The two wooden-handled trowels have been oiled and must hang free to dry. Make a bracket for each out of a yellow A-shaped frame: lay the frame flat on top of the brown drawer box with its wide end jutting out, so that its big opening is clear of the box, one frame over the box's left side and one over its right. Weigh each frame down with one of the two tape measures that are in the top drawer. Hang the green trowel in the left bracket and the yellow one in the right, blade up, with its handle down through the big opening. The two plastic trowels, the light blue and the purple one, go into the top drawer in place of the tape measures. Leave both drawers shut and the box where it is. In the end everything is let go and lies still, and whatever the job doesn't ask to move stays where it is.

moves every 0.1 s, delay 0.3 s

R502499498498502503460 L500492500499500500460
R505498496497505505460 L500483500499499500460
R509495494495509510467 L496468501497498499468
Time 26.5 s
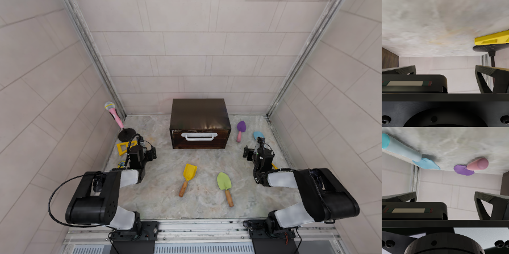C550 R598680363526538589403513523093 L432683362486549586401496486093

R513490493494513514487 L492452505498496499488
R517489493493517517494 L480455507495493498494
R520491490491520518500 L467470504489490497500
R519499488490519517500 L457495501484489495500
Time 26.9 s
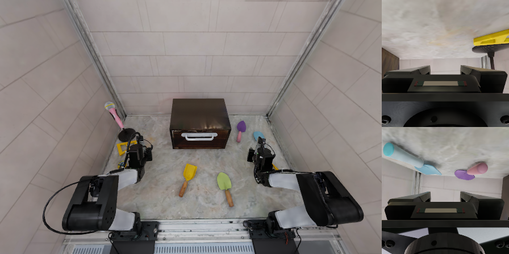C550 R598681360527544586404509525045 L432679362486551585401496486045

R517504486489518515500 L456509499482490494500
R515505487491516513500 L462517499483492494500
R514503488492516512500 L464519500484492493500
R515500489494517512500 L464514502486492493500
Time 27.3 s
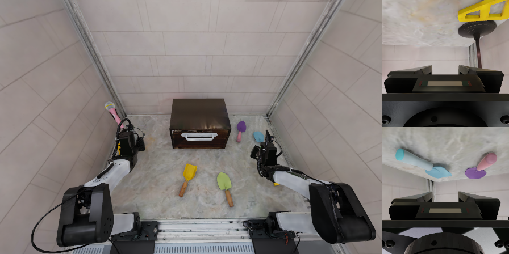C550 R603678358532556576409495542042 L419666366477556580403497474042

R514496492495515511500 L467509504489493494500
R514497492496516510500 L465509505489493494500
R514499492495516511500 L465512504489493493500
R511500493496514509500 L469511503490493494500
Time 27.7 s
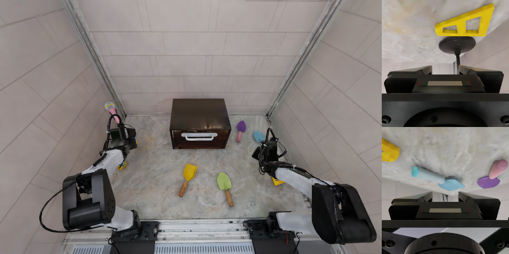C550 R606681355534566567416490553042 L408671367474568569406498467042

R512503493495515509500 L468514502490493494500
R510507492494515509500 L469515502490493493500
R510508493495514509500 L471513503491493494500
R510506494495513508500 L478517501493495495500
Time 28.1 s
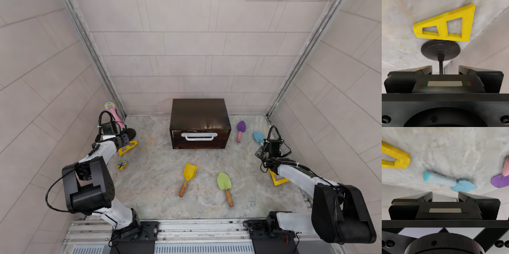C550 R609681352537572559425485564042 L396675369472575560409499459042

R508504495496511506500 L487519498494496495500
R507502497497510505500 L491520499496497496500
R506502497498509504500 L491517500497497497500
R506501498498508504500 L491512501498497498500
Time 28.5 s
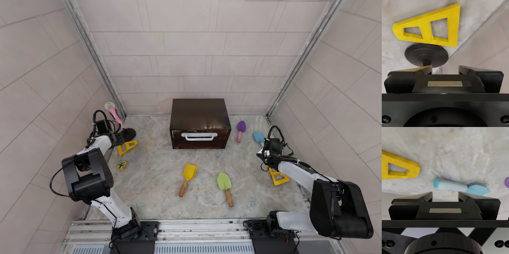C550 R612684350538578551435484574042 L388680371472581552411499454042

R506500499498506503500 L492505503
R505498501499505502500 L492503504
R505499500499505502500 L493503504
R504499500499505502500 L493505504
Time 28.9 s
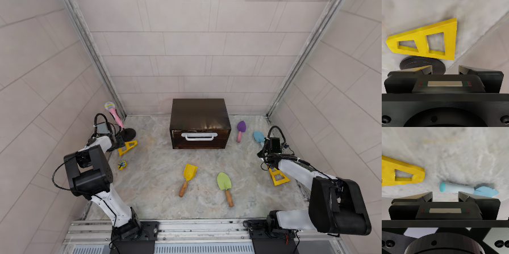C550 R613686348538580546441483579042 L387686370474584548412500453042

R505499500498505502500 L494507503
R505498501499505502500 L495508502
R504498502499504501500 L495507501
R504498501499503501500 L496506499
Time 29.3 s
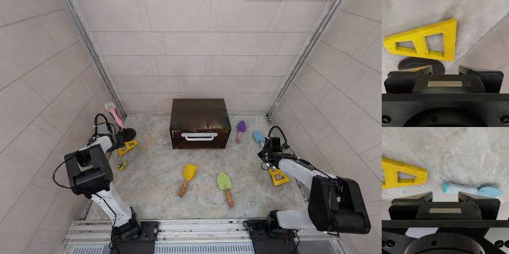C550 R614687348538582543444483581042 L386688370474584548412500452042

R503497502 L497506498
R503497502 L497506498
R503496503 L497506497
R503497502 L497506497
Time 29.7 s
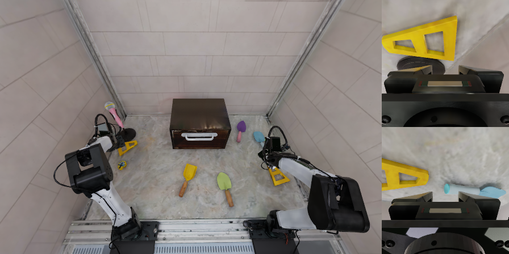C550 R614687348538582542446483582042 L386688371473583549412500452042

R502499500 L498505497
L499504498
L500502499
hold
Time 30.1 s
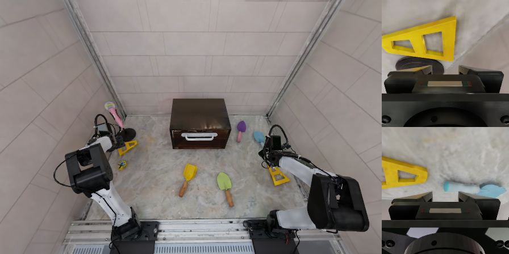C550 R615686348538582542447483583042 L385689371473583549413500451042

hold
hold
R501488500 L500509500
R501477500500502499500 L501517500
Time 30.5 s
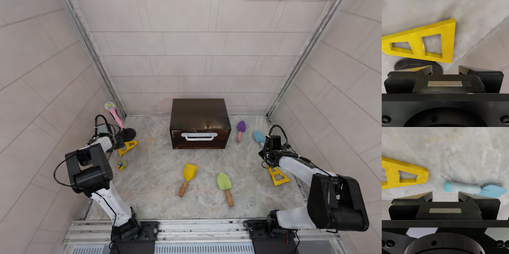C550 R615686348538583541447483583042 L385689371473583548413500451042

R505466492499504498500 L501523500
R509459483498506498500 L500522500
R510463476496507497500 L499515503
R516476465494509496500 L498508505
R519491456491511496500 L498506506
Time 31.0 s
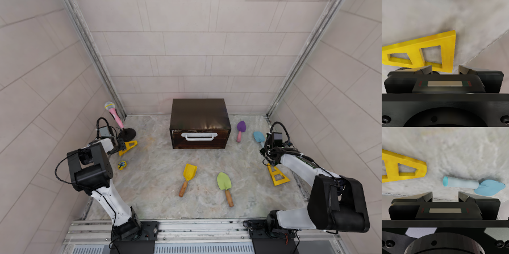C550 R615681348539583540449484584042 L385695370474585546413500451042

R522498449490512496500 L498507504
R516501459492509496500 L499505503
R515505458492508496500 L499502502
R517508457491509496500 L499499503
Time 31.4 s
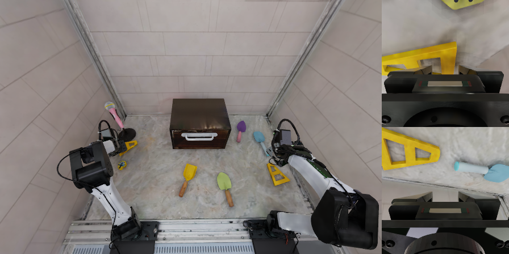C550 R620672341544583534456487589042 L385700370474584547413500451042

R520508452491510496500
R516506461493508496500
R511511469494506497500
R508516475494504497500
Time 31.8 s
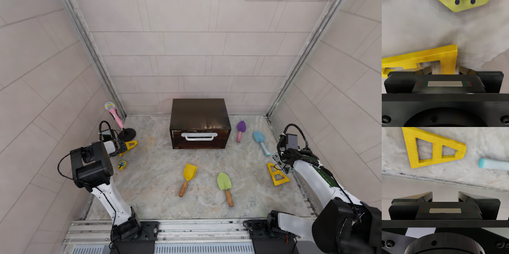C550 R625673330548584524465494593042 L385701370473584548413501451042

R508520477495503497500
R508517481497503497500
R507511487499502496500
R506505493500501496500
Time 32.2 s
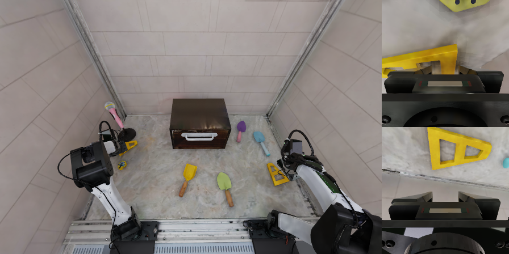C550 R629676321551585515472500596042 L385701370473584548413501451042

R504505496500500496500
R503506496500499497500
R503509495
R502511495
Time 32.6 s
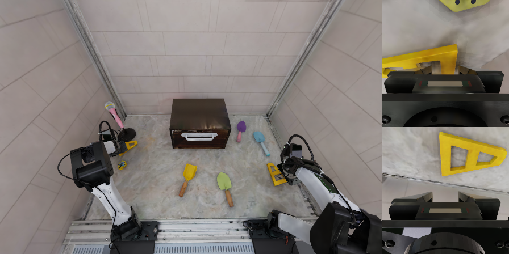C550 R630680318551585512475502597042 L385701370473584548413501451042

R502511496
R502509497
R502507497
R501505497
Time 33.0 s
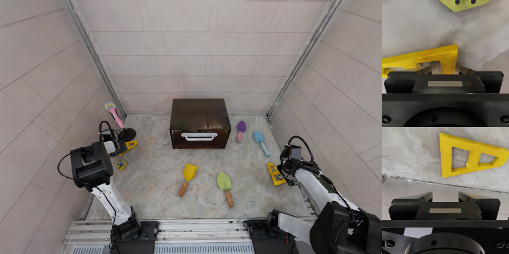C550 R631682317552585512475501597042 L385701370473584548413501451042

R501505496
R501505495498499498500
R501504495
R501501497
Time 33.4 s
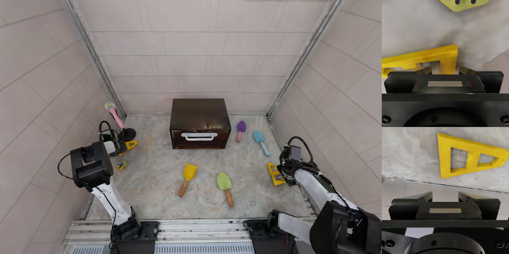C550 R631683318552584513475501597042 L385701370473584548413501451042

hold
hold
hold
hold
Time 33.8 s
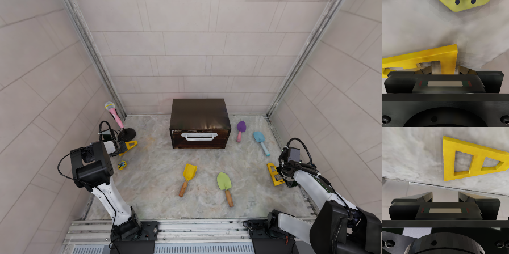C550 R631684316553584512474503597042 L385701370473584548413501451042

hold
R499509500 L500499500500500500460
R499518501 L500499500500500500460
R499527501 L500499500500500500480
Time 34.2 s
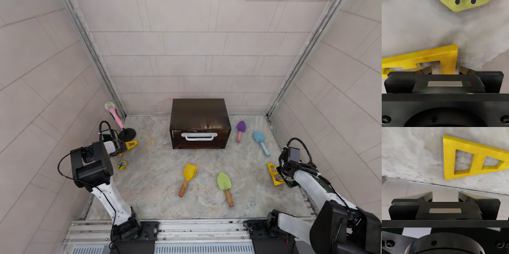C550 R632684316554584512474503597042 L385701370473584548413501451042

R500528503 L500500500500500500480
R501522505 L500500500500500500480
R501517506
R501514507
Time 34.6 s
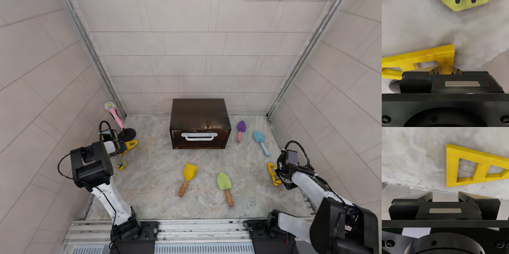C550 R631690315554584511474504597042 L385701370473584548413501451020

R501514506
R501513505
R500508504
R500508503
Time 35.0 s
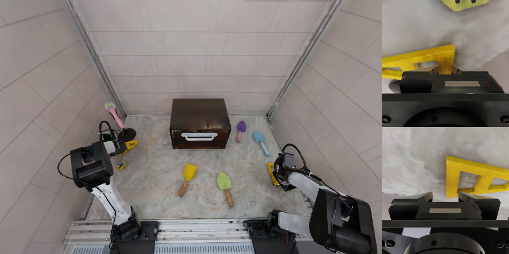C550 R631695315554584511474504597042 L385701370473584548413501451020

R500509502
R499512501
R499512501
R499508501
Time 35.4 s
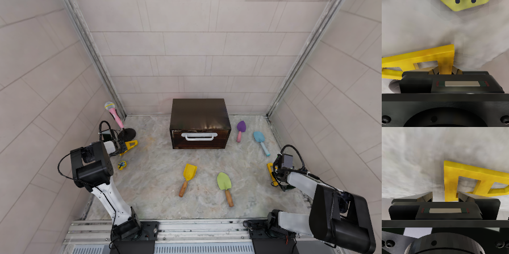C550 R632698316554583512474503597042 L385701370473584548413501451021

R500505502
R499503502
R499503501
R499504500
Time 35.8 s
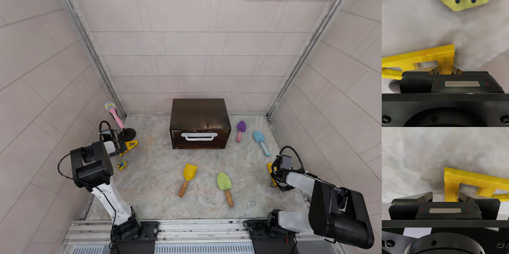C550 R632700316554583512474503597042 L385701370473584548413501451021

R499504500
R499503500
hold
hold
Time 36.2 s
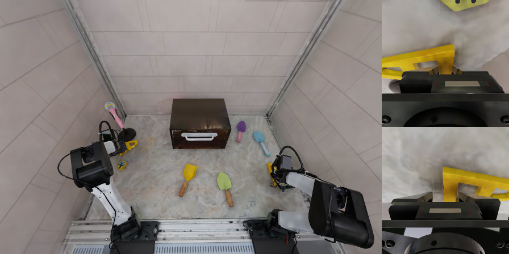C550 R632700316554583512474503597042 L385701370473584548413501451021

hold
R499500501500500501460
R499500501500500500460
R499500501500500500479
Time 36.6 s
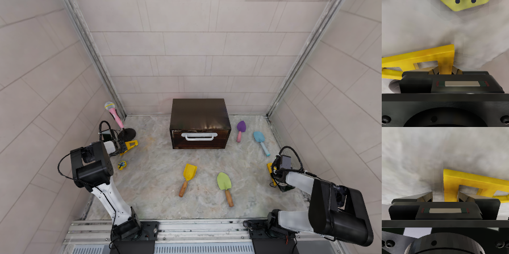C550 R632701316554583512475503597042 L385701370473584548413501451021

R499500501500500500480
R500500500500500500480
hold
hold
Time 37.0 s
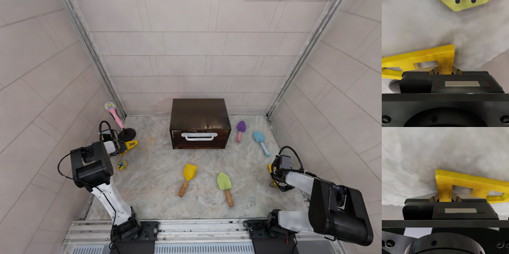C550 R631701316554583512475503597021 L385701370473584548413501451021

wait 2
R500489500500498501490 L505491495500499500490
R500478501500496501490 L510483491500498499490
R497459504499491501490 L517468482500496499490
R494444509500486501490 L525454475500494500490
R486438514499481502490 L530442472501494501490
R479441514496478503490 L531439472501495501490
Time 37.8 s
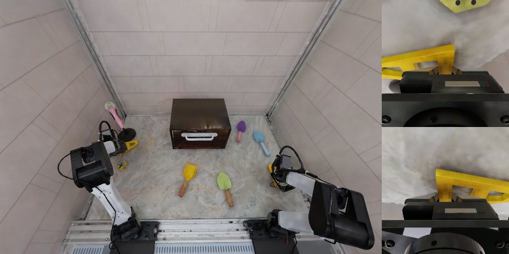C550 R631698316554584512473503596021 L386700370474584547413501450021

R470446517493474504490 L533444470500499500490
R466448520492473503490 L536449467497502499490
R464448521493472503490 L541451468496509499490
R464448522494472502490 L544449471495515499490
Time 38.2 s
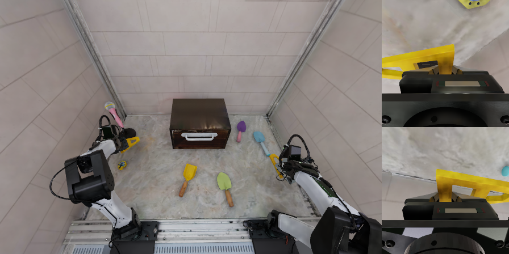C550 R629678324551582525459499591021 L395682365472582550414502449021

R463453524494472502490 L547445479496519500490
R460457527494472501490 L550441485498522500490
R462467526495474501490 L550451490498521500490
R465474523496477501490 L547463492497519500490
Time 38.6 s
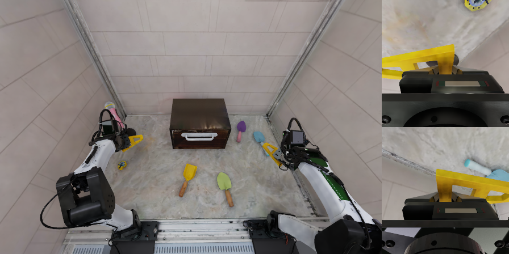C550 R618659334542583536436499577021 L406666359477583551410501456021

R469480521496480501490 L543472493497516500490
R478486513497486501490 L529482492497511500490
R477487517499486501490 L529485497498509500490
R474487519500486500490 L531485503498508500490
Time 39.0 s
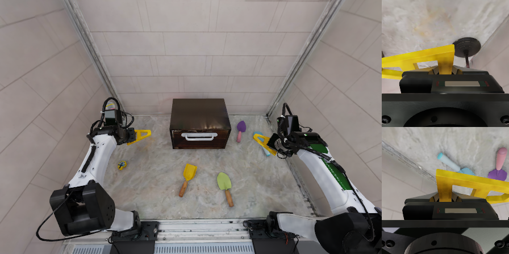C550 R606648345532585542418502558021 L423650360488583555403501478021

R468485527500483500490 L539483509499510500490
R466485531501483501490 L540486515499508500490
R467487530501483501490 L537491515498506500490
R467489529501484501490 L535494515498504500490
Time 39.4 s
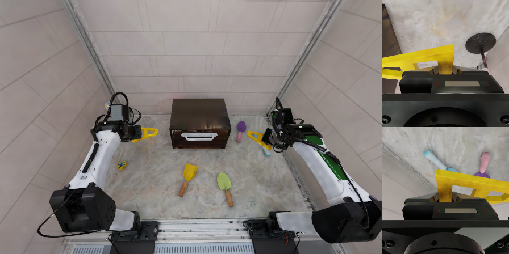C550 R599645350527586544413503549021 L432645361494583556401501487021

R466490529501483501490 L534495516499503500490
R465490530502483501490 L533495517499503500490
R466490529502484500490 L532494518499502500490
R465489530502483500490 L531494518500502501490
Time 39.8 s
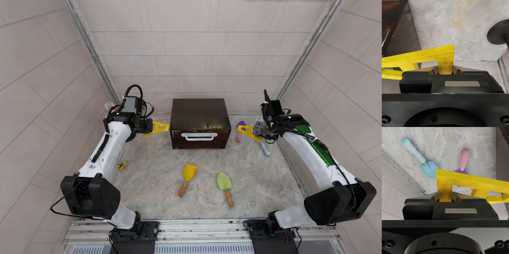C550 R589643360520585548406502535021 L445642368500583556400502498021

R465489531502483501490 L532496517499502501490
R467489529502484501490 L529497515499502501490
R469495527502485501490 L521504514499499501490
R472499523501486500490 L513511510499496501490
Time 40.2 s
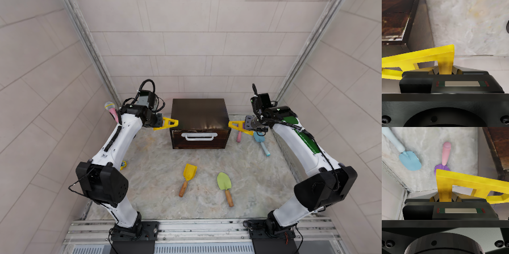C550 R577641372512585552402502519021 L459640377504583556400502505021

R475501520501487500490 L507515507499495501490
R481499515501489501490 L504510506500495501490
R487501511502492501490 L502507506501495501490
R491503508502494501490 L500507505501495501490
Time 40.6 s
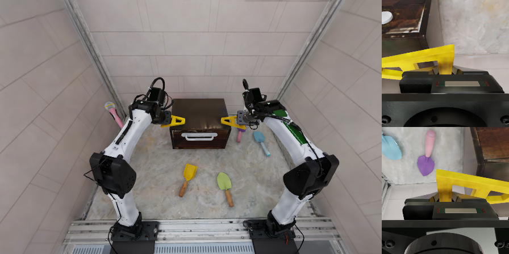C550 R570642379507585553400503509021 L465643381505584554400502506021

R493505509503495502490 L500507505502496501490
R492508509502495502490 L500508504501496501490
R493508507502496502490 L500508503501497501490
R494506507502496501490 L500507501
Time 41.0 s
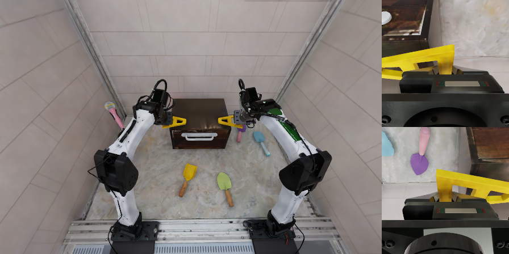C550 R567643382505585553400503504020 L466645382503584554400502503021

R495507507502496501490 L499506500
R495508507502496501490 L499506499
R495509506502497501490 L499505499
R495506506502497502490 L499506499
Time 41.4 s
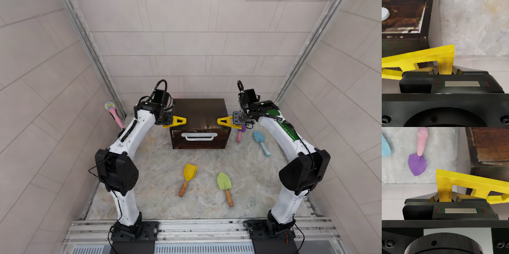C550 R567646382504585553400503503020 L466646383502583555400502501021

R495501505502497502490 L499503499
R495498505502497502490
R495498505502497502490
R495498505502497502490
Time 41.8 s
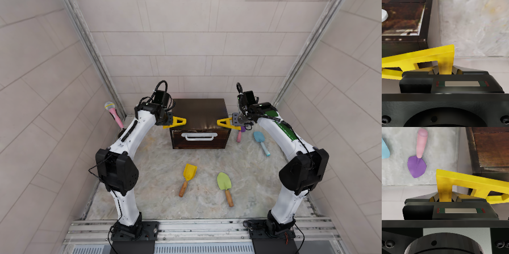C550 R567648383504585553400503503020 L466648383501584555400501500021

R496498505502497502490
R496499504502497501490
R498499503
hold
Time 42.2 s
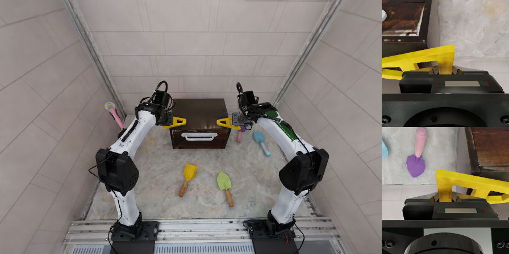C550 R566648383503585553400502502020 L466648383500584555400501499021

hold
R501502499
R501502499
R502501499
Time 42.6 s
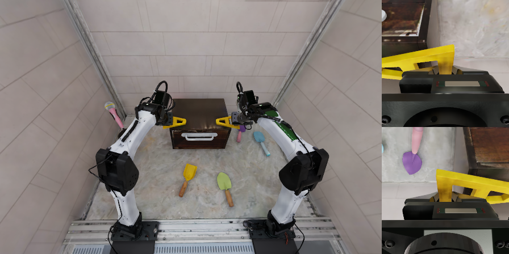C550 R565648384501584555400501500020 L466648383500584555400501499021

hold
hold
R501500499500501500517 L501499499500500500517
R501500499500501500517 L501499499500500500517
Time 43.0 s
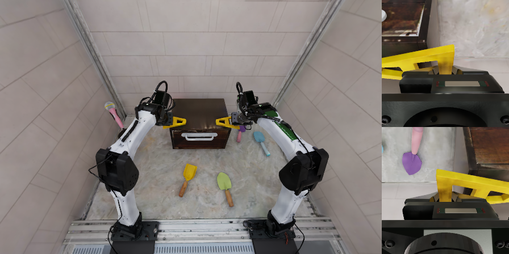C550 R565648384501584555400502500020 L466648383500584555400501499021

R501500499500501500515 L500500499500500500515
L499499500
L499499500
hold
hold
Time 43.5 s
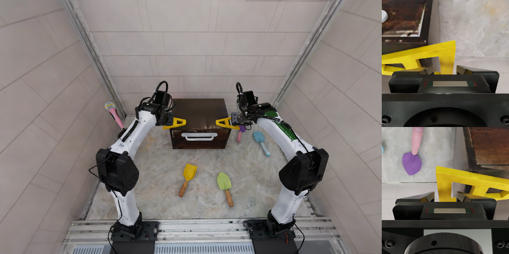C550 R565648384501584554400502500036 L466648383500584555400501500036

hold
R501490496 L499491496
R500482492 L499482492
R501472487 L499471486
R501461484 L500460483
R498454476502498499500 L498458473
R496452468502496498500 L495459464
R491464458503490495500 L490471455500501500500
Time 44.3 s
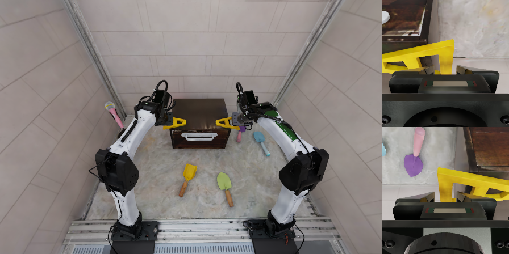C550 R566646383502585553400502500036 L466644382500584554400501499036

R488475454504485492500 L486483451500502500500
R490487461503486492500 L488496458
R489493466503485491500 L489503462499503500500
R489494471505484490500 L491505465500504500500
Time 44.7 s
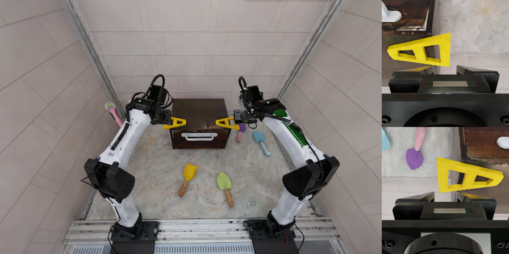C550 R564636375501583555400504496036 L465634373501583556400501500036

R489496472505484490500 L491506466500504500500
R488492473506484491500 L491502466502505499500
R488490477508484491500 L491502467503505498500
R488492478507484491500 L491506467502505499500
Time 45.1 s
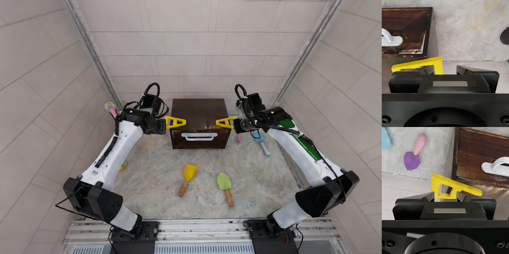C550 R560636363499583556403512481036 L461636358500585553400500501036

R487496480507483490500 L490508466502504499500
R485497483508482490500 L490510466502505499500
R488497488507485491500 L492509474502504499500
R486498493508483490500 L494507480502504499500
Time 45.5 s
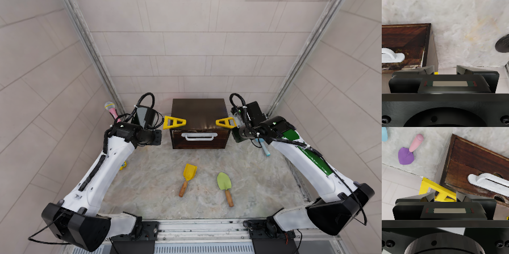C550 R557636354497581559408521466036 L458639346502585553400500503036

R484500498509481489500 L496506485502504499500
R481505500509478487500 L497506490501503499500
R479505502510477487500 L499502495
R478504504511477487500
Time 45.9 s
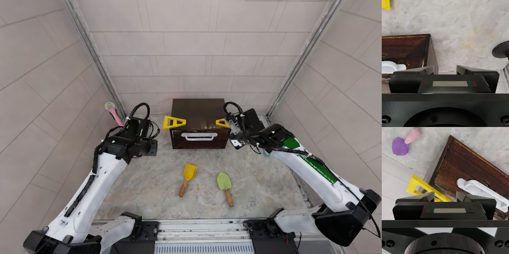C550 R553638350494578562417531453036 L455642336504584554400501506036

R478503505512477487500
R477502505513476487500
R477502505513476487500
R476502505513477487500
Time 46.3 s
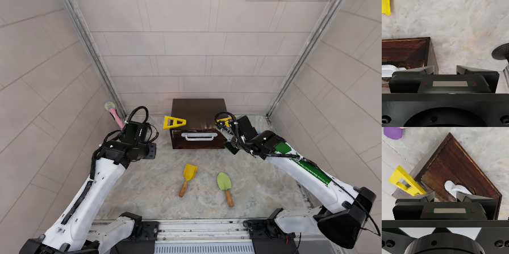C550 R547643349491576564434544439036 L454643334504584554400501506036

R476501506513477487500
R475502506513477487500
R475505506513477486500
R474508506513477485500
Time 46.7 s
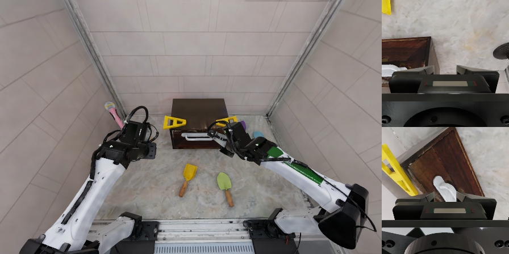C550 R541648350486572568456557430036 L454643335505584555400501508036

R474511507513478485500
R473517515511481486500
R473521522510483488500
R476521528508488492500
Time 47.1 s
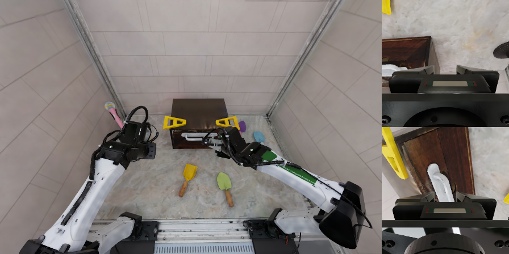C550 R535651350480567571480568430036 L454643335505583555400501508036

R481519527506492496500
R486510520505494499500
R489506519504496501500
R491504517503497501500
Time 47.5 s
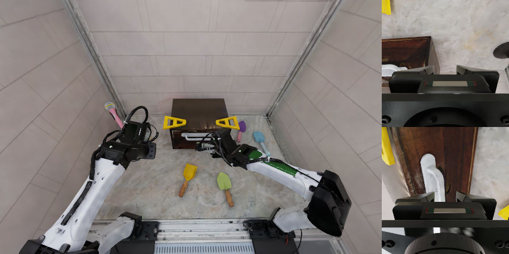C550 R528660356477565573500574433036 L454643335505583555400501508036

R491507517
R491506515
R492500512501498502500
R492498512501498502500
